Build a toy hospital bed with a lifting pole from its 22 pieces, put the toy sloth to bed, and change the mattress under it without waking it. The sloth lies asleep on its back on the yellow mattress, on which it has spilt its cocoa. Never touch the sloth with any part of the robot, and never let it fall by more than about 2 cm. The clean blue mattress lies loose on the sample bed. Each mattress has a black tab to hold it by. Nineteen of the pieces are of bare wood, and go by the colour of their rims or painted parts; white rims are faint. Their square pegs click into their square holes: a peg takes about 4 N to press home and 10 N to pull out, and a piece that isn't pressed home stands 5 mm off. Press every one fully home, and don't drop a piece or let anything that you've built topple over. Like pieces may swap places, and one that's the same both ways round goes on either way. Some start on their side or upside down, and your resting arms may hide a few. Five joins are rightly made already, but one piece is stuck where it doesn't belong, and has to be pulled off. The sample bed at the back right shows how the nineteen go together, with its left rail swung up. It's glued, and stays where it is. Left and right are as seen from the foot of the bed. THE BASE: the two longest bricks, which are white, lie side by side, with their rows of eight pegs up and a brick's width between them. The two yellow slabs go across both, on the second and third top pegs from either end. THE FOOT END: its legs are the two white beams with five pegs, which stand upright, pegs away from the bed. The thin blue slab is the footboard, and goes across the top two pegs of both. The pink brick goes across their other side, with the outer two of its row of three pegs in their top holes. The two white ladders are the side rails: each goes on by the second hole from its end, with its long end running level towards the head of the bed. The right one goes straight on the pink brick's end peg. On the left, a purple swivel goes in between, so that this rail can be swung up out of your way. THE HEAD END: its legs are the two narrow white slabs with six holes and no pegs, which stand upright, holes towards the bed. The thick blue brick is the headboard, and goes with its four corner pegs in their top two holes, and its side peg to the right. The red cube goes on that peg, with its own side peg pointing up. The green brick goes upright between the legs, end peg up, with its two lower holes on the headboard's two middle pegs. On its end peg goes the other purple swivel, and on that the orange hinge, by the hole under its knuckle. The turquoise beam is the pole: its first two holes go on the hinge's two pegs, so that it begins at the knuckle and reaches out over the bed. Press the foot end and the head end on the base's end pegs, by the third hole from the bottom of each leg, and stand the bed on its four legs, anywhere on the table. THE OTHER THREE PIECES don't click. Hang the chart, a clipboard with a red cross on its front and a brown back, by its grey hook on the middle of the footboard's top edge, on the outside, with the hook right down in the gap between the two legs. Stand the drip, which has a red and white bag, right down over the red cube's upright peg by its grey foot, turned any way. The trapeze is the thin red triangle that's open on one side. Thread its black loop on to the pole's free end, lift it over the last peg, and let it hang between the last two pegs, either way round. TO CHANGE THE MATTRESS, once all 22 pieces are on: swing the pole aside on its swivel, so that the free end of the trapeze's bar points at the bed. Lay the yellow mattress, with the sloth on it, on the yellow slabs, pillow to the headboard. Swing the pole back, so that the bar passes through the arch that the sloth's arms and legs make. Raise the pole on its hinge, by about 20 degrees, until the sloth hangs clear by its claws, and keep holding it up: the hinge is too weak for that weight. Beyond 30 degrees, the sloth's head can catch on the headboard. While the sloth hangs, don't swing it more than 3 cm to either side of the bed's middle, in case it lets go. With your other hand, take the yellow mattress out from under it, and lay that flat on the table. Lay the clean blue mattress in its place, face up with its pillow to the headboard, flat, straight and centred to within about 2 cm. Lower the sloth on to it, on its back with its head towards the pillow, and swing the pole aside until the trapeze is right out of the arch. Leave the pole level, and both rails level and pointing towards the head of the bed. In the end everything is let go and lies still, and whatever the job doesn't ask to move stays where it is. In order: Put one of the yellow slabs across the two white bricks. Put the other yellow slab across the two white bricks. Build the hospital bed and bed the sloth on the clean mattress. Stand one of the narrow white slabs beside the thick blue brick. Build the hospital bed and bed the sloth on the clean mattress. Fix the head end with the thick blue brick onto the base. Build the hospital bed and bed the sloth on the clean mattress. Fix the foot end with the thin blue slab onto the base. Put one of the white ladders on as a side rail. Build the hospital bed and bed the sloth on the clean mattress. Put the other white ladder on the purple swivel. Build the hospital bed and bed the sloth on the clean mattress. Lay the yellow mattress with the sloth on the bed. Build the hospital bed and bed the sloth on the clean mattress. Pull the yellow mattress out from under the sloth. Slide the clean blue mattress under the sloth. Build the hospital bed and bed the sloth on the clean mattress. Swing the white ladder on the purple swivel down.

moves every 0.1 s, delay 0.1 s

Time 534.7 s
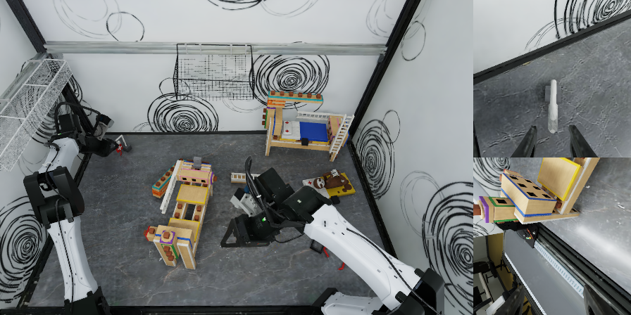C550 R498669322433573487568568529056 L380705439531570564590500456033

R499494502502500502500 L501504499
R500494502502500502500 L501505499
R500494502502500502500 L501504499
R499494502502500502500 L502505499
R499494501502500502500 L501505499
R499494501502500502500 L501505499
R499494501502500502500 L501505499
R500494502502500502500 L501505499
R500494502502500502500 L501505499
R499494502502500502500 L501505499
R499494501502500502500 L501505499
R499494501502500502500 L501505499
R499494501502500502500 L501505499
R499494501502500502500 L501505499
R499494501502500502500 L501505499
R499495502 L501503499
R499496502 L501502499
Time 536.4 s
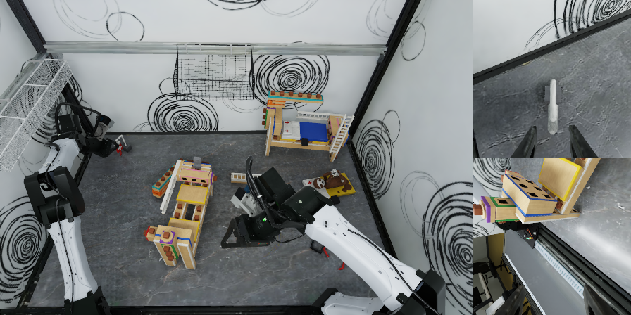C550 R498669322432573488567568529056 L380706439531570564590500456033

R499497502
R499497502
R499497502 L503507503500501500500
R498497502 L506513506500503500500
R498497502 L506516508500504500500
R498497501 L506513509501503500500
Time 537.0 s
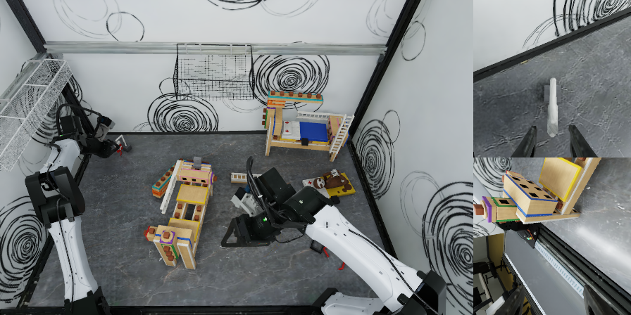C550 R498669322432572488567568529056 L381709440532570563589500455033

R498497501 L506507510502502501500
R498497502 L506500510503502501500
R499497502 L506498512504501501500
R499497502 L505497510503501501500
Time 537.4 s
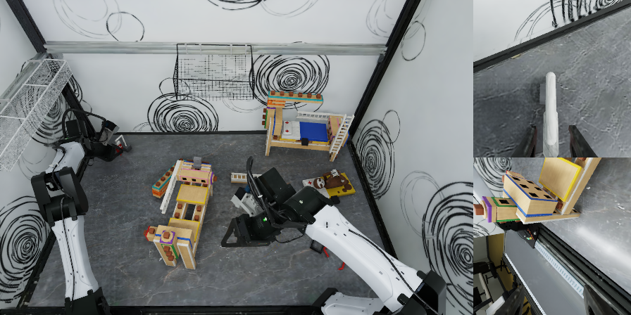C550 R498669322432572488567568529056 L382715441534571562588499453033

R498497501 L504498509
R498497501 L504499508
R498497502 L504499508
R499497502 L504499507
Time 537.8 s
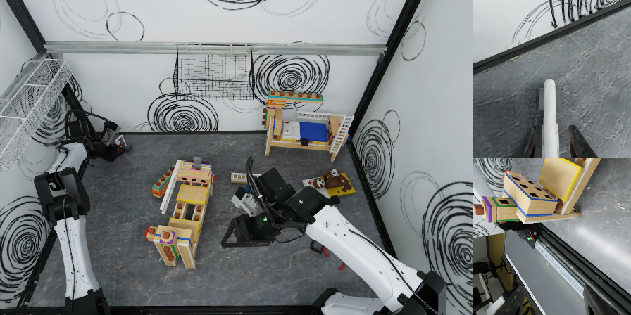C550 R498669322432572488567568529056 L383717443534571562588499453033

R499497502 L504499507
R498497501 L503497507
R498497501 L502494506
R498497502 L501492506
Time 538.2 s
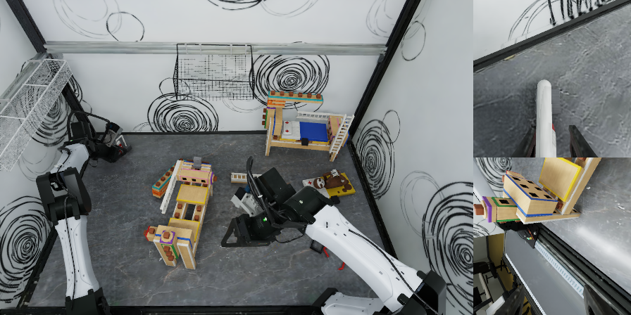C550 R498669322432572488567568529056 L383719443534571562588499452033

R499497502 L501491506
R499497502 L501492506
R498497502 L501492505
R498497502 L501493505
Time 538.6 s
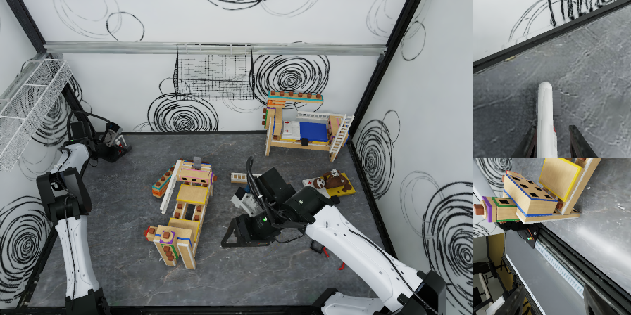C550 R498669322432572488567568529056 L383719443534571562588499452033

R498497502 L501493505
R498497502 L501493504
R498497502 L501493504
R499497501 L501494504
R499498501 L501493504
L501494504
